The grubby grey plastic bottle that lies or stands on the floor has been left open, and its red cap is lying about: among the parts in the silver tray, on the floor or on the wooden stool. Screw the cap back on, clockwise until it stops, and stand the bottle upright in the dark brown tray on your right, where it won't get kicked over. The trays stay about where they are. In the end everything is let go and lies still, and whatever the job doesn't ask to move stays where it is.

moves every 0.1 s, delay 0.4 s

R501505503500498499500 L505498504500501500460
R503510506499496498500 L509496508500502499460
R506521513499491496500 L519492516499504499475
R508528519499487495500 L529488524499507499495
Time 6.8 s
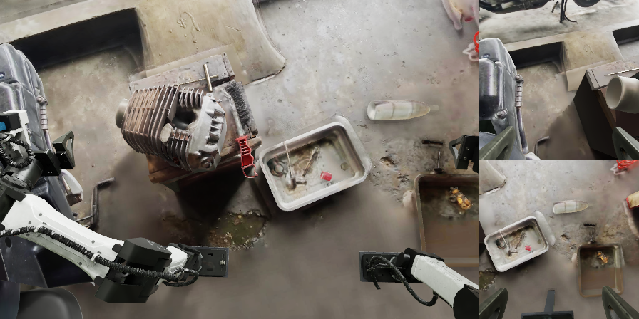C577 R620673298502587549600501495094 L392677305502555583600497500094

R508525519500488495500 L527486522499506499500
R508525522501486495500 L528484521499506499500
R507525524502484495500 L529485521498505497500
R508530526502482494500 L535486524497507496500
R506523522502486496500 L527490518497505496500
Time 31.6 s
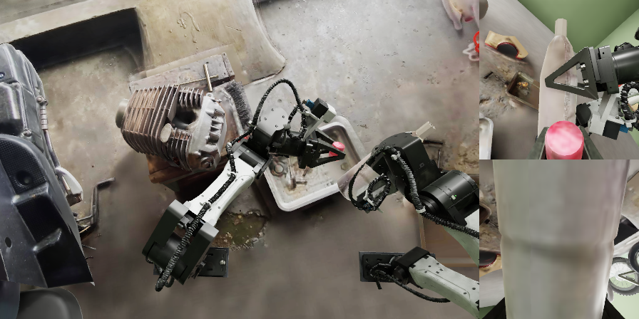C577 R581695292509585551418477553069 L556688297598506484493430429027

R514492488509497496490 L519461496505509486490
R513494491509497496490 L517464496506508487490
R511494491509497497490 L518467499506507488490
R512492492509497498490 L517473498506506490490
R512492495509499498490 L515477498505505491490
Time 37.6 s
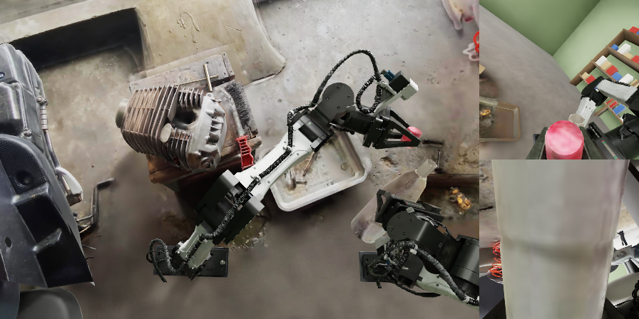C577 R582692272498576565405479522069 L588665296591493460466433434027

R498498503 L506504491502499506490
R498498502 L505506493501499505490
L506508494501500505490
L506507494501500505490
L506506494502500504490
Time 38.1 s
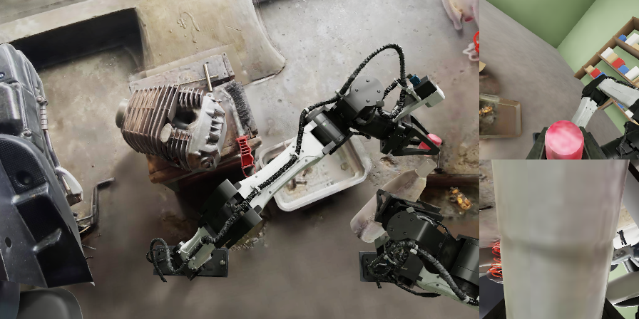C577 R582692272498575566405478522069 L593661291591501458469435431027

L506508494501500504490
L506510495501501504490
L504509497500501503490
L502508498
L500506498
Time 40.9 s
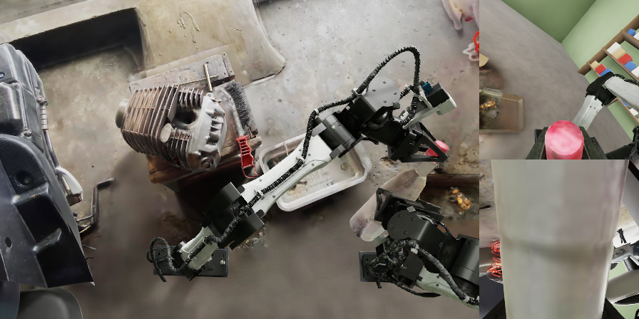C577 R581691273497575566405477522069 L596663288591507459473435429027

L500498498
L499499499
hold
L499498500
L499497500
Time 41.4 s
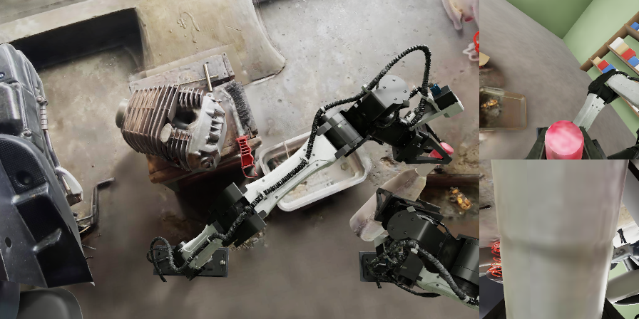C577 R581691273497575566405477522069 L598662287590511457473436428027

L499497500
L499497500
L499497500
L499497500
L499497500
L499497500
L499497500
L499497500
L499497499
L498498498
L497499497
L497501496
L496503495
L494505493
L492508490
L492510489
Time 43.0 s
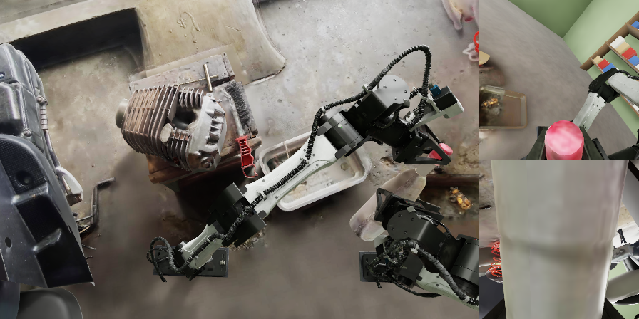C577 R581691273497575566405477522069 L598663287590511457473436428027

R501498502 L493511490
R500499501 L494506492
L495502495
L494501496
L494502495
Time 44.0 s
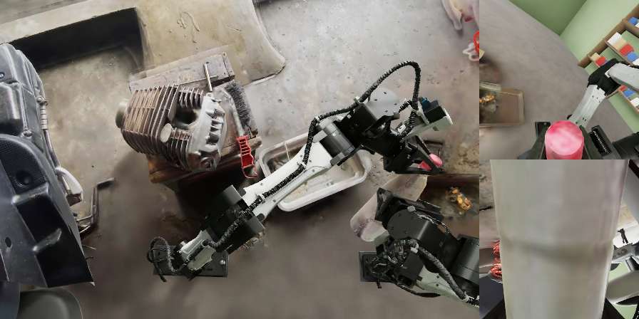C577 R582692273498575566405477523069 L596669283588510455471437428027

L496499497
L496499497
L497499497
L498500497
L499500497
L499500497
L499501497
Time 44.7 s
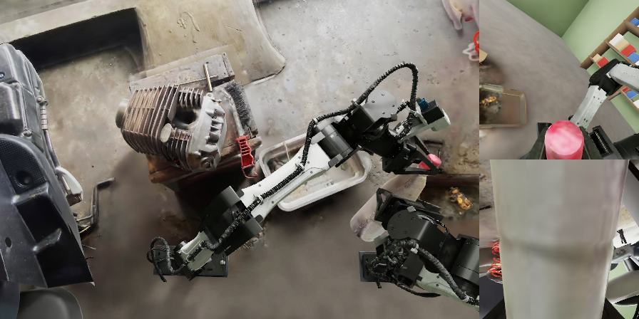C577 R581691273497575566405477522069 L595669283590511457472438427027

L499500497
L499500497
L499500497
L499500497
L499500497
L499500497
L499500497499501501529
L499501497499501501529
L499500497499501501525
R499503498 L499497499
R498504498 L499493500
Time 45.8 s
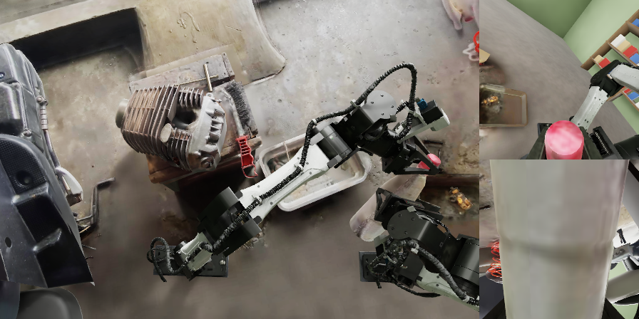C577 R581691273497575566405477521069 L595669283590511458473438427029

R499504498 L499493500
R499504498 L499493501
R499504498 L499493501
R498504498 L498490503
R498504498 L496488505
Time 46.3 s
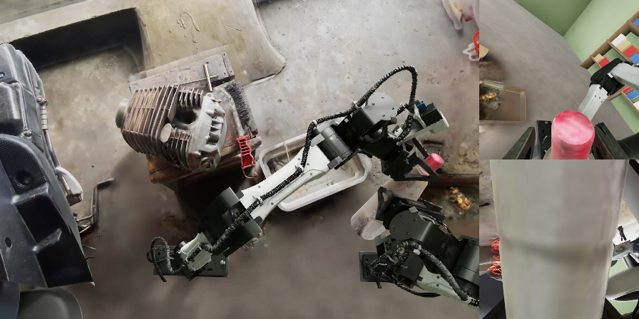C577 R582690273497573568405477522069 L595671282589512457474436428055

R499503498 L493482511
R499503498 L491474518
R499503498 L485466521500500498500
R498503498 L479467525498500500500
R493507498496500498490 L473480522492498506500
R488511497495499496490 L470487516487497511500
R478520496493499493490 L469492506484497514500
R471527494491499490490 L466486498484496513500
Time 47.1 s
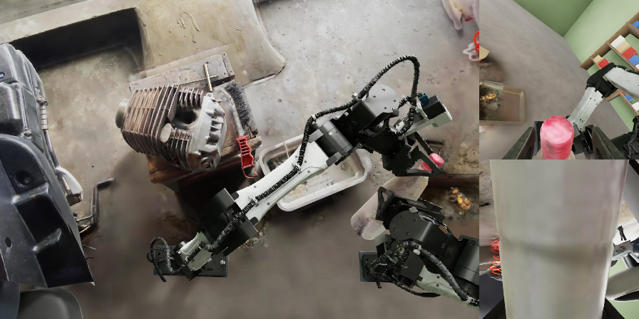C577 R582690273497573568405477522069 L593664285590512458475435428055

R476524495492500491490 L470479495488497508500
R478525492493502490490 L472478494490496507500
R479525490494502490490 L475486496490496507500
R475529488494501488490 L476495497488495510500
R483522491495502490490 L481499501491495508500
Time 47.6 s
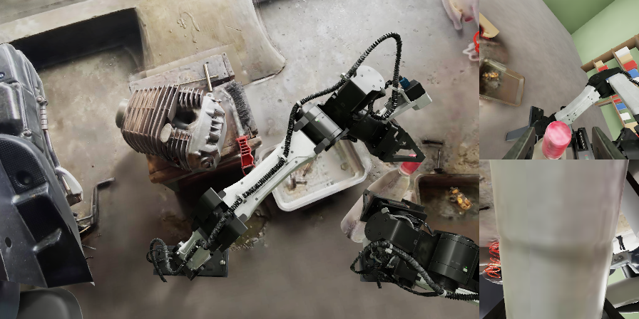C577 R572698272502578562403487520069 L583663289590521461492420440055

R484522489497502490490 L481501500491494509500
R482523486498501489490 L481502499491493509500
R478528483498500486490 L479502498490492510500
R485522487499501489490 L483499500493493507500
R489521485501501489490 L483500499493493508500
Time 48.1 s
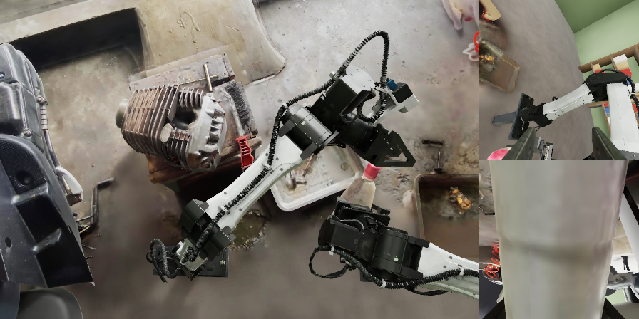C577 R563708269512581558402500520069 L576661285589525461503413450055

R490522483502500488490 L483503498492493509500
R488530479502499484490 L481507496491492510500
R493524484502500486490 L484505497493493508500
R496523483504500487490 L485505495493493508500
R498523481506500486490 L486506494493492509500
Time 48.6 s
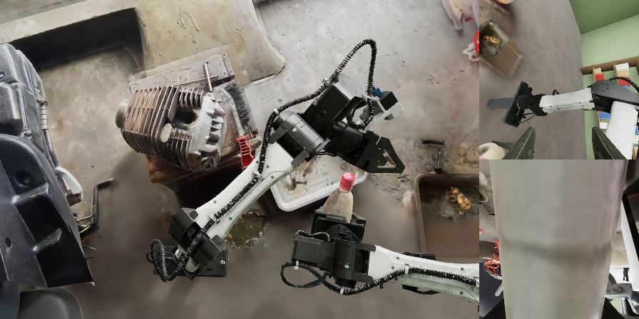C577 R555718264519579558402511518069 L571663282588531463515410460055

R497529476507498483490 L484510491491491510500
R502522483505499485490 L487506494493493507500
R506520484507499486490 L488507490493493508500
R508520482510498485490 L489510487493492509500
R509525480511497482490 L488514484492492511500
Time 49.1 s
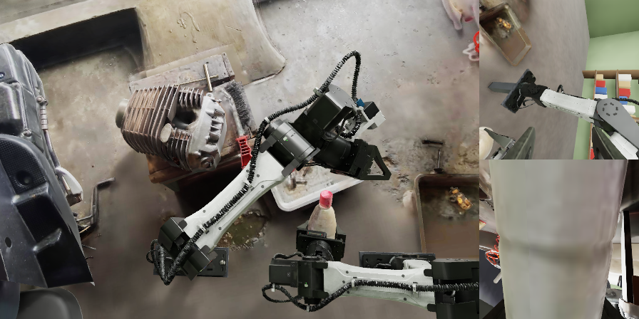C577 R549730256528573562404524515069 L565668279586539467530409471055

R513529477513495481490 L486518481491490512500
R516527479515495481490 L485521480491488514500
R516518485513497484490 L487518485493490511500
R518515488514497485490 L489518485494489511500
R519511491514496486490 L488521485493488512500
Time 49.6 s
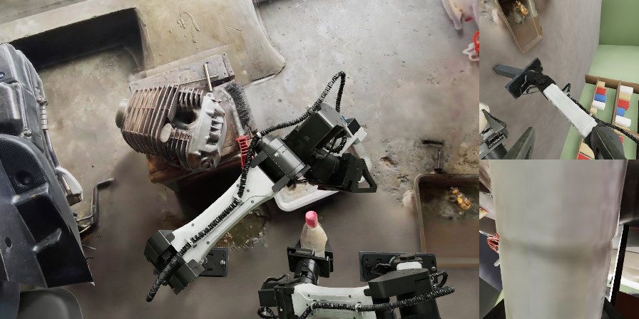C577 R547744246533562571408536512069 L559675271582548469546412486055

R520508493514496485490 L490521486494488511500
R521507493514495484490 L490520486495488510500
R521504495514496485490 L491522486496486510500
R520502497513496485490 L492521487496487509500
R521499499513497485490 L493521487497486509500
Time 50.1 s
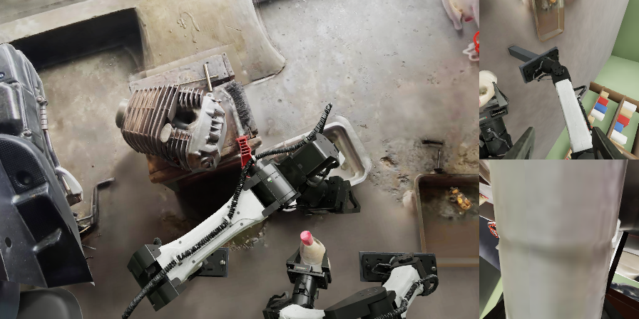C577 R549755240532550580409541511069 L553685262576559472561421500055

R521497500513497485490 L494522489498485508500
R521496501513497485490 L494523489498485508500
R521494501513497485490 L494524489499484508500
R520492502513497485490 L495523490500484508500
R519491503512497485490 L495523490500484507500
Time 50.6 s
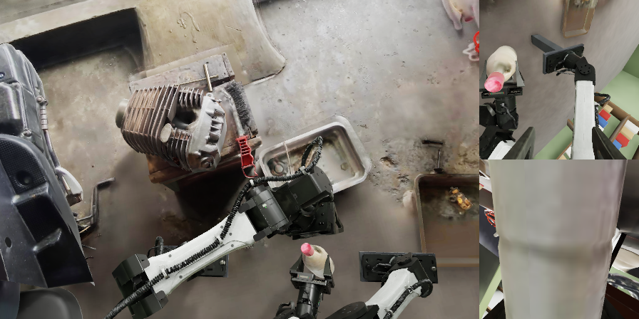C577 R552762237529540587410543509069 L546697251567570475574434514055

R518489504512498485490 L494524491500483507500
R518488504512498485490 L494525492501482507500
R517487505511499485490 L496520495501484505500
R517485505510499485490 L499519497502485504500
R516483505510500485490 L502517500502485503500
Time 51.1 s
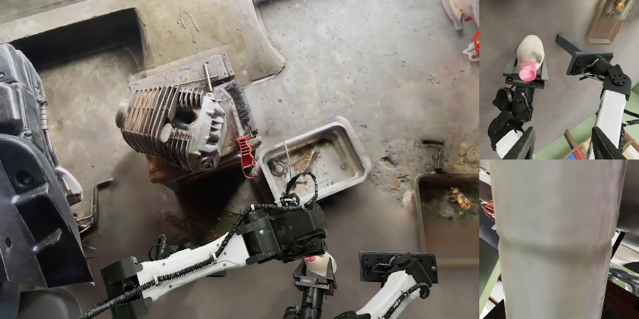C577 R554766235525534591411544508069 L540710240557579479581448526055

R516483506510500485490 L504514500502487502500
R516483506510500485490 L507512502502489500500
R516482506509500484490 L510510504502491499500
R516482506509501484490 L511509505502493498500
R516482506509501484490 L512507505502494498500
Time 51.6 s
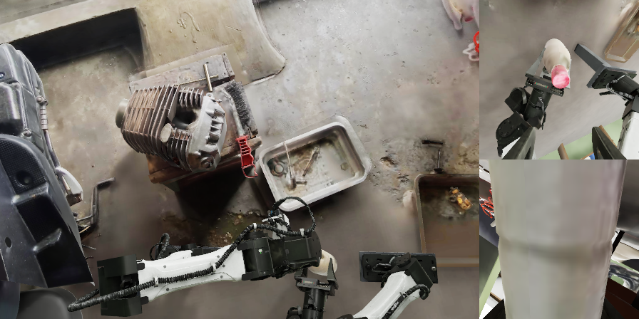C577 R555768234523531592410543507069 L534722234549586486583459537055

R516482506509501484490 L513507505502495498500
R516482506509501484490 L513507505502496499500
R516482506509501484490 L514508505502497499500
R515481506509501485490 L513507505502498499500
R512480505507501487490 L512506505502498498500
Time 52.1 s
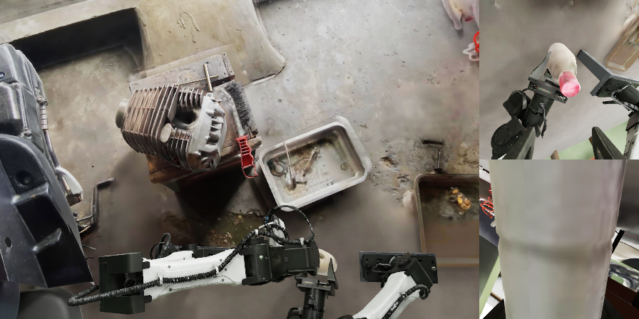C577 R555768234522531592410543507069 L534726232548587490581460543055

R510480504506501489490 L511504505502498498500
R509481503505501489490 L510502505502498498500
R509481503505501489490 L509501505
R509481503505501489490 L508501505
R509481503505501490490 L508502505
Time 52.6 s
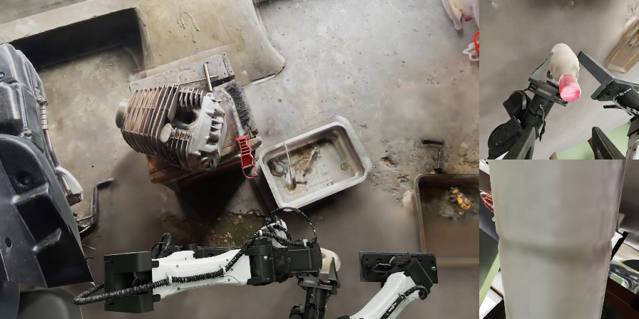C577 R557768235523527593412547508069 L536729232548587490581460543055

R509482503505501490490 L508502505
R508483503505501490490 L508501505
R508484503505501491490 L507502505
R508484503504501491490 L507502505
R507485503504501491490 L507501505
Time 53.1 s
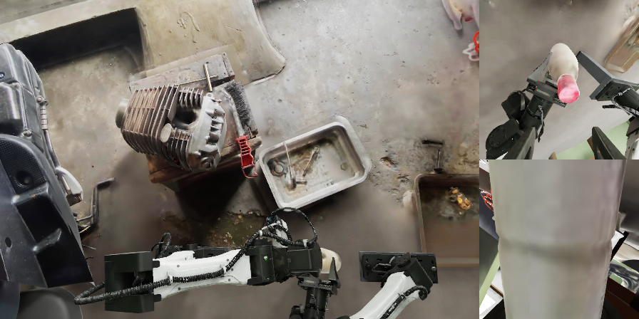C577 R557768235524526593412548509069 L537729232549587491580459544055

R507485503504501492490 L507501505
R507485503504501492490 L507501505
R507485503504501492490 L507501505
R507485503504501492490 L507501505
R507485503504501492490 L507500504
R507487502504501492490 L506498503
R506489502503501494490 L505497502
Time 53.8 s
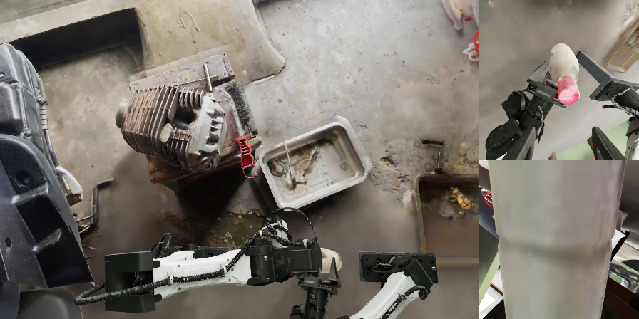C577 R557767235524526594413548509069 L537730233549587491580459544055

R504493501502501496490 L504496502
R504495501501501497490 L504497501
R503496500501501497490 L503497501
R503496500 L503497501
R503497500 L503497501
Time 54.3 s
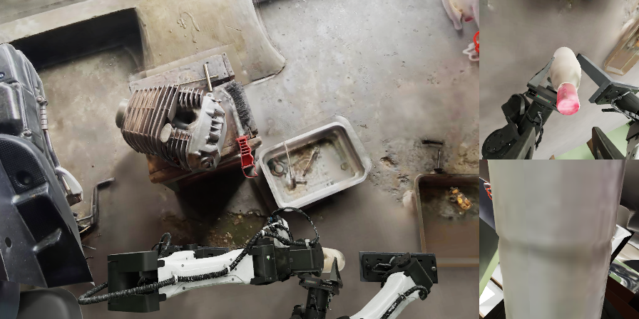C577 R558764236525522594415552510069 L538731233549587492580459544055

R504497501 L503497501
R504497501 L503497501
R504497501 L503497501
R503497500 L503497501
R503497500 L503497501
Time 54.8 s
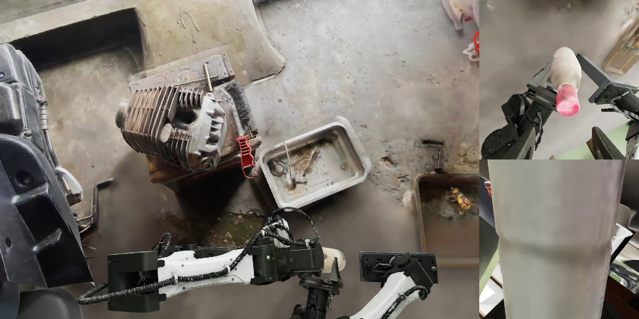C577 R558764236525522594416553510069 L538731233549587493580459544055

R503497500 L503497501
R503497500 L503497501
R503497500 L504500502
R504497501 L505502503
R504497501 L508507504
R503498500 L509511505
R503498500 L510514503
R503498500 L508514503
R504497501 L505512502
R503497500 L503512502
R503498500 L500513501
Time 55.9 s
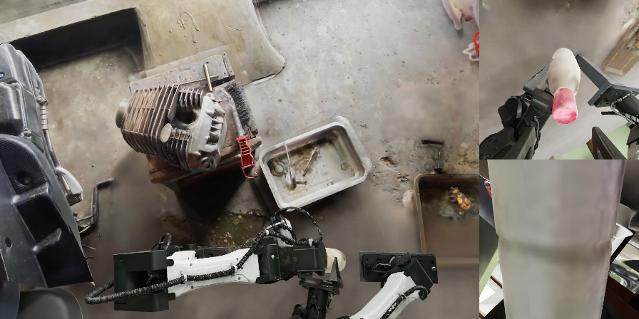C577 R558764236525521594416553510069 L541733234549587493580459544055

R503498500 L499515500
R504497500 L498516500
R504497501 L498516500
R504497500 L498515500
R503498500 L497513500
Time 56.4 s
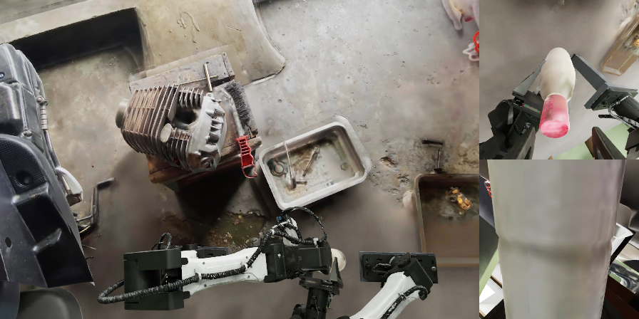C577 R558764236525521594416553510069 L544735234551586493579457544055

R503498500 L495510501
R503498500 L494509501
R503498501 L493509501
R503498500 L492509500
R504497501 L492509500
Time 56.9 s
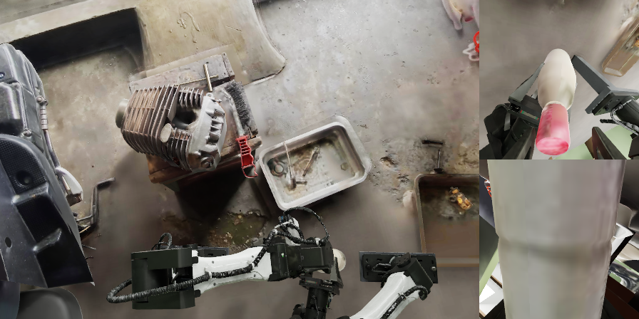C577 R558764236525521594416553510069 L546738234551586493579457544055

R504497501 L491509500500500503500
R504497501 L491509501500500503500
R503498500 L491509501
R503498500 L491509500500500503500
R502498500 L491509500500500503500
R502498500 L491509501500500503500
R503498500 L491509500500500503500
R503498500 L491509500500500503500
R503498500 L491510500500500503500
R503498500 L490511500500500503500
R503498500 L490511500500500503500
R503498500 L489511500
R502498500 L491510500
R503498500 L491509500
R503498500 L492508500
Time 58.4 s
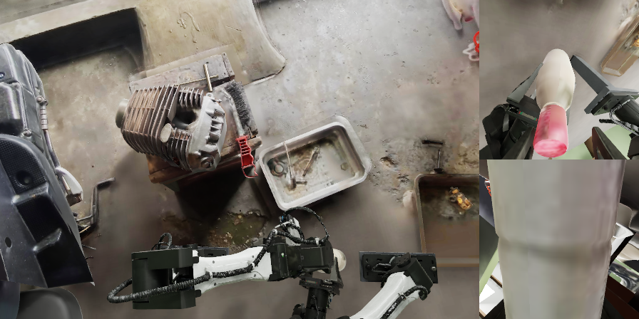C577 R558764236525521594416553510069 L546738234551585493578456544055

R503498500 L492508500
R502499500 L492508501
R502499500 L492508500
R502499500 L493506501
R502498500 L495505501
R503499500 L495505501
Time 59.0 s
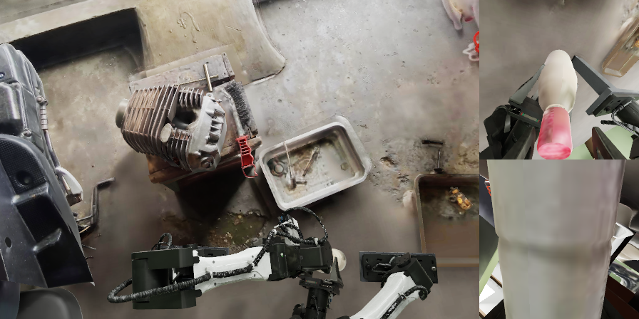C577 R558764236525521594416553510069 L546739234551586493579457544055

R502499500 L495505500
L495505500
L495505501
L495505501
L495505501
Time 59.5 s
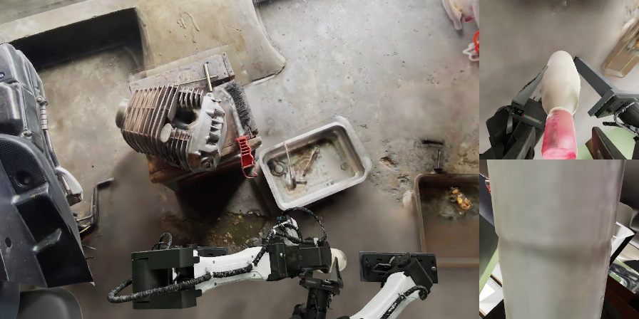C577 R558764236525521594416553511068 L545740234551586493579457544055

L495505500
L495505500
L495504500
L496503501
L496503501
L496503500
L496503500
L496503500
L497503501
L497503500
L497503500
L496503500
L497503501
L497503501500500501460
L497503501500500501460
L497502500500500501464
L497502500500500501473
L497502500500500501473
L497502500500500501473
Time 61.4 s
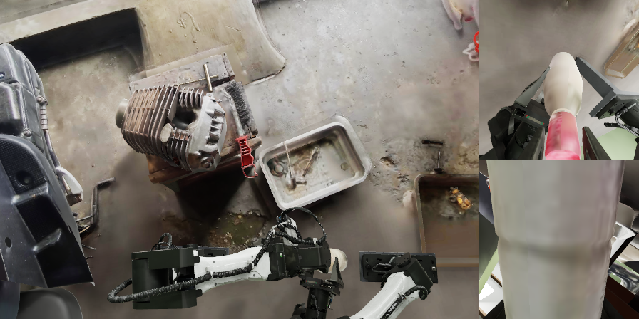C577 R559763236526521594417554511068 L544740234550586493579458544032

L499501499
L501499499
L503503499
L505507499
L505506499
R498499500 L505507498
R496497501 L505508498
R496496501 L505510497
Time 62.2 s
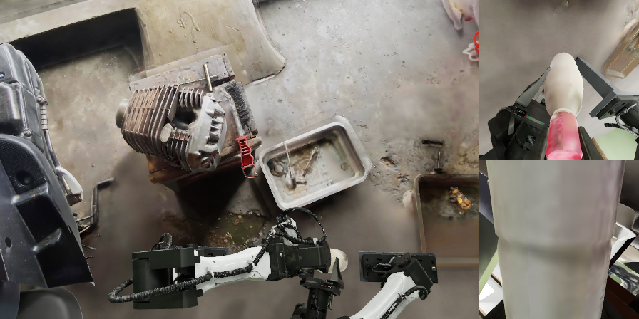C577 R559764236527521594417555512068 L545741234550586493579458544028

R496494502 L505508497
R496492502502498499490 L504506498
R495490503502498499490 L503505498
R494490503502497499490 L503505498504507500490
R495490503502497499490 L502505498508514500490
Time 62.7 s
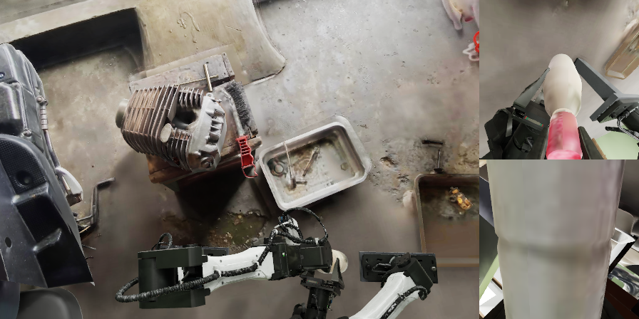C577 R560766235528523593416553512068 L546743234550586493579458544028

R494490502502497499490 L502505498512521499490
R493490502502497499490 L502505498514525499490
R493490502502497499490 L502505498516527499490
R493490503502497499490 L501505498516527499490
R494490503503497499490 L501505498516528499490
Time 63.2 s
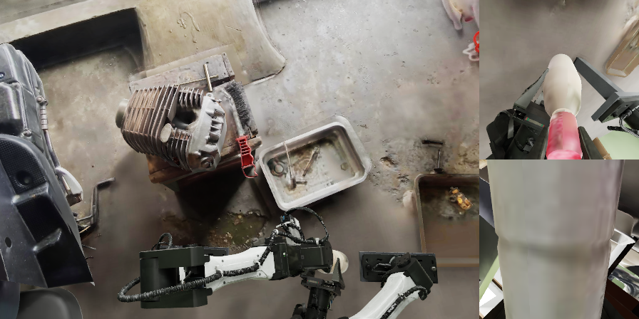C577 R560766235529523593416553513068 L546743234550586493581456538028

R494490503503497499490 L501505498517528499490
R494490503503497499490 L501505498517528499490
R494490503503497499490 L500505498517528500490
R494490503503497499490 L500505498517529500490
R494490503503497499490 L500505498517529500490
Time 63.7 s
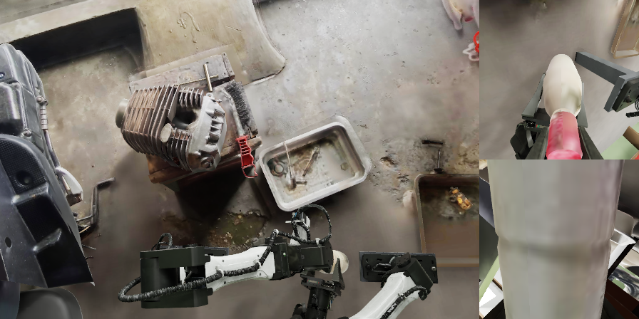C577 R561766235529523593416553513068 L547743234551586493586450506028

R494490503503496499490 L500505498517529500490
R494490502503496498490 L500505498517528500490
R494490502502496498490 L500505498517528500490
R494490503503497498490 L500506498517528500490
R494490503503497498490 L500506498517528500490
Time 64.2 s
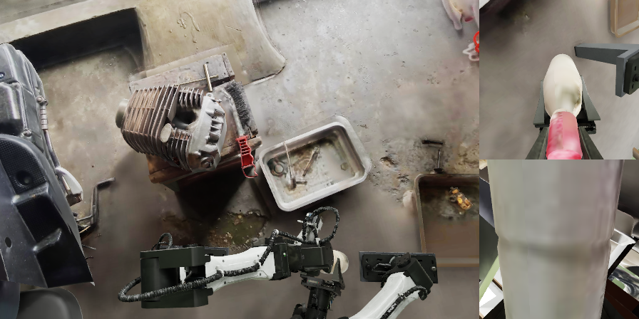C577 R561766235529523593416553513068 L547743235551586493581449470028

R495490502503497498490 L500505498517528500490
R495490502502497498490 L500505498517528500490
R495490502502497498490 L500505499517528500490
R496491502502497499490 L500505499517528500490
R496491501502498499490 L499504499517527500490
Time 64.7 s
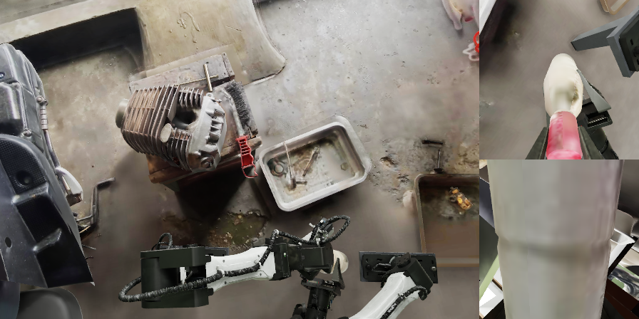C577 R560766235528523593416553512068 L546743235551586493565456438028

R497491501502498499490 L500504499516527500490
R497491501 L499504499516527500490
R498492501 L499504500517527500490
R498492501 L499504500517528500490
R497492501 L499504500517528500490
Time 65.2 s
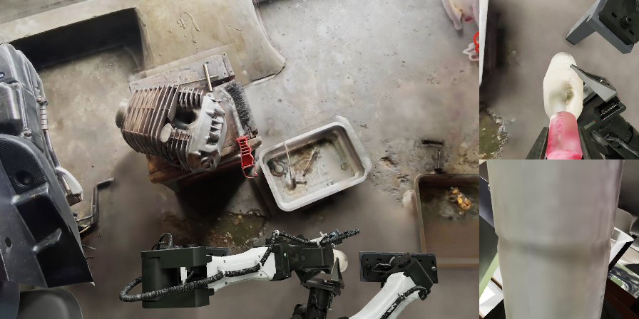C577 R560766236527522594416553511068 L546744235551586493541469414028

R497493501 L499504500517528500490
R497493501 L499504500517528500490
R497493501 L499504500517528500490
R497492501 L499504500518528500490
R497492501 L498504500518528500490
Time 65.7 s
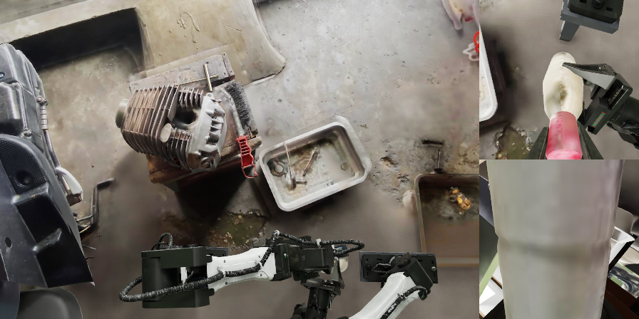C577 R560765236527522594416554512068 L547744235551586492512484402028

R497493501 L498504500518528500490
R497493501 L498504501518528500490
R497493501 L498504501518528500490
R496493501 L498504501518528500490
R496493501 L498504501518529500490
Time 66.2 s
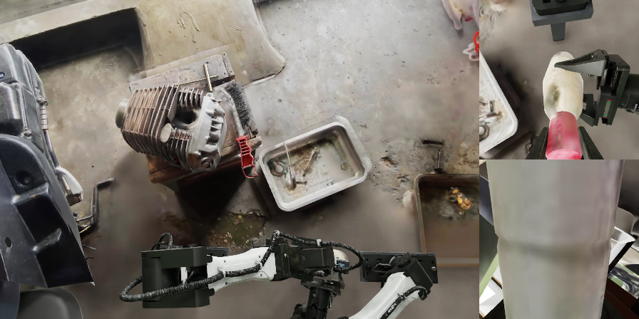C577 R560765236528522594417554512068 L547743235551586492478504403028

R496493501 L498504501519529500490
R496493501 L497504501519530500490
R496493501 L497504501520530500490
R496493501501497498490 L496504501520532500490
R495494501501497498490 L496504501521532500490
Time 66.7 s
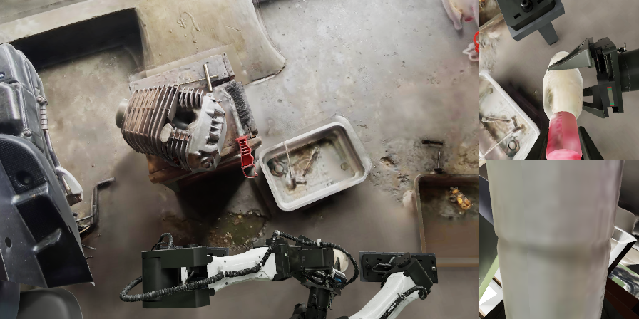C577 R560765236528522593416553513068 L547743235551586492452521415028

R495494501501497498490 L496504501522534500490
R495494500501497499490 L495504501524537500490
R494495500501496499490 L495503500524537499490
R494495500500496499490 L495503500524538499490
R494495500500496499490 L495503500523537500490
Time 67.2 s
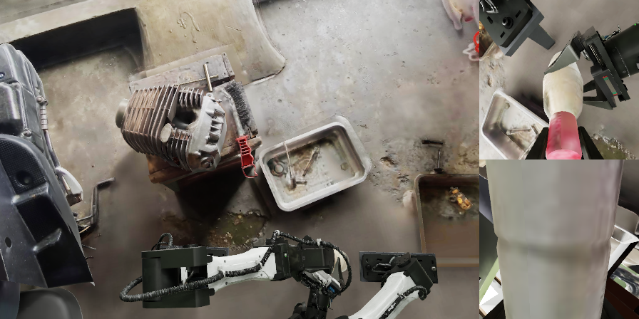C577 R561765236529521593417553514068 L548743235551585492435532431028

R494495499500496499490 L495503500523536500490
R493495499500496499490 L495503500519531500490
R493496499500495500490 L495503499516525501490
R492497499500495500490 L494504499513521501490
R492497499500495500490 L494504499511517502490
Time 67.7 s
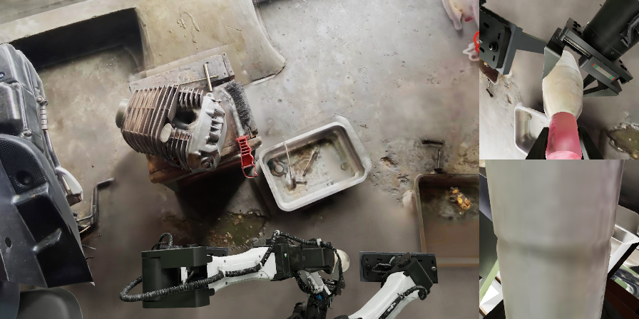C577 R561765236531521593417554515068 L548743235551585492420544459028

R492497499500495500490 L494504499510515502490
R492497499500494500490 L494503499509514502490
R492497499500494500490 L494503499508513502490
R492497499500495500490 L494503499508513502490
R492497499500495500490 L494504499508512502490
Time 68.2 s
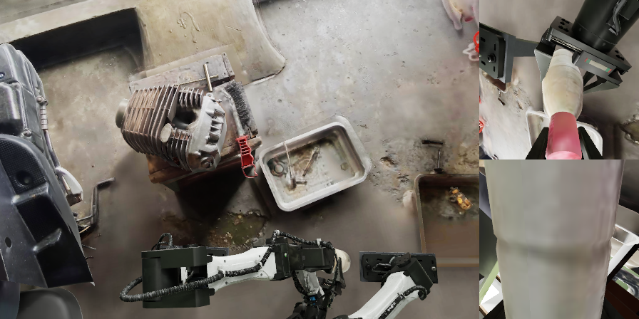C577 R561764236531521593418554516068 L548743236552585493417548473028

R492497499500495500490 L494504498507512502490
R492497499500495500490 L494503498507512502490
R492497499500495500490 L494503498507511502490
R492497499500495500490 L494504498507511502490
R492497499500495500490 L494503498507511502528
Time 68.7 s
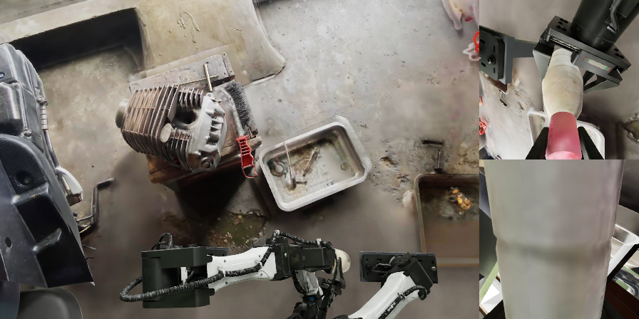C577 R561764236531521593418554516068 L548743236552585493416549476028

R492497499500495500490 L493502499507511502528
R494497499500496500490 L492498499506510502523
R508506498497507502490 L490494497503506502500
R513510499497510502490 L486482498501504501500
R515511498496512502490 L482471499500503500500
R517512498496513502490 L474464502500501500500
